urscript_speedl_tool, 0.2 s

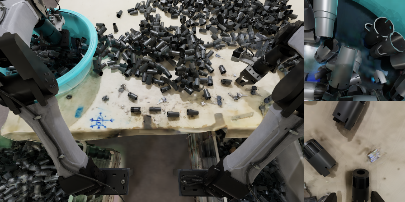R 396 524 342, -10 99 7, 78 3 63, 43. L -383 461 469, -12 93 34, 99 10 9, 39. Camera 563, -1 91 42, 100 1 0

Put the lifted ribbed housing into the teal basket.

speedl(in_tool([-0.006, 0.001, 0.030, 0.00, 0.00, 0.00]), a=5) # right
rq_move(134) # right
speedl(in_tool([-0.011, 0.003, 0.026, -0.01, 0.00, -0.01]), a=5) # left
rq_move(255) # left
